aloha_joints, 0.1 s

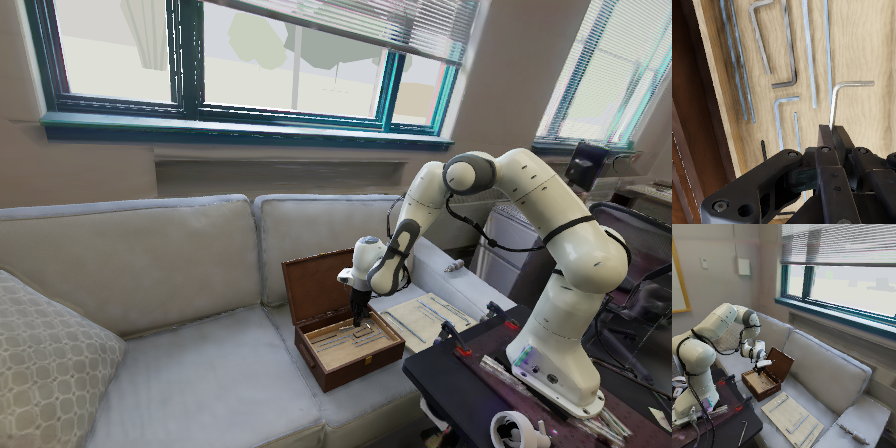R joints 18 57 3 -113 -15 166 -46, 475 203 160, -9 -3 -100, -98 19 8, 3. Camera -196 864 991, 73 -53 -43, -52 -84 16
[0.308, 1.003, 0.049, -1.968, -0.262, 2.892, -0.803, 0.04]

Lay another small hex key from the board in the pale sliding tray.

[0.411, 1.128, 0.055, -1.786, -0.286, 2.835, -0.822, 0.00]
